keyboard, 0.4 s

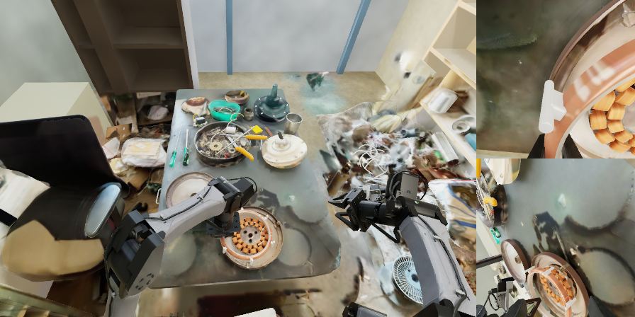R 312 638 354, -48 72 51, 48 70 -53, 51. L -38 753 313, -6 100 -4, 99 6 12, 13. Camera 825, 1 76 65, 100 -2 0

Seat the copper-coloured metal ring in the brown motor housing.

L> d1 x13
